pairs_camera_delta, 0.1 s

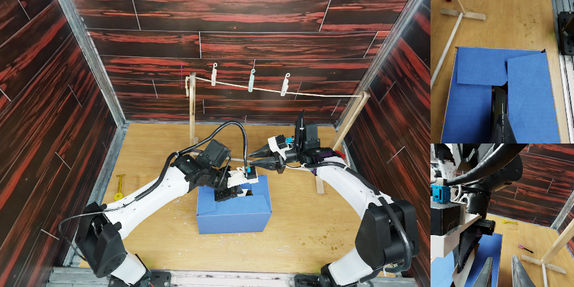R 119 50 720, -99 14 0, -12 -87 48, 24. L 80 157 741, 67 43 61, 4 80 -60, 1. Camera 893, 0 -63 -78

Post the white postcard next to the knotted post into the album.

R: position x=+0 y=+0 z=+0 rotation rx=+0.0 ry=-0.1 rz=+0.0 grip=+1 | L: position x=-1 y=-5 z=-4 rotation rx=+1.8 ry=+2.6 rz=-2.2 grip=-1
